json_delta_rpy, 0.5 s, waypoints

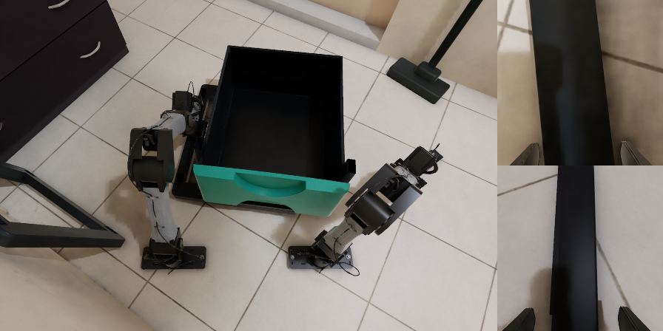R 257 -546 56, 36 -52 -78, -82 -57 1, 65. L 478 199 27, 46 -7 -89, -24 -97 -5, 64. Camera -179 -5 994, 46 0 -89, 0 -100 0

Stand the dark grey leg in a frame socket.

{"right": {"position": {"x": 10.4, "y": -12.9, "z": -19.6}, "rotation": {"roll": 0.1, "pitch": 0.0, "yaw": 0.1}, "grip": 0.72}, "left": {"position": {"x": -28.9, "y": 8.6, "z": 71.8}, "rotation": {"roll": -3.2, "pitch": -1.9, "yaw": 5.3}}}
